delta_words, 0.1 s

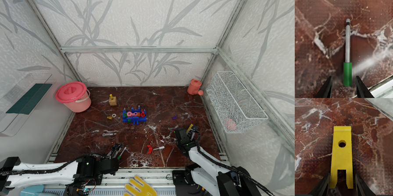R 281 772 287, 46 68 57, 77 1 -64, 44. L -195 770 143, 24 88 41, 88 -1 -48, 34. Camera 797, 0 77 64, 100 0 0

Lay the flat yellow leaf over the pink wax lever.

R right 2 down 7 away 5 ccw 1 close 1 L right 10 down 6 away 3 tipnear 1 cw 1 tipright 1 close 1
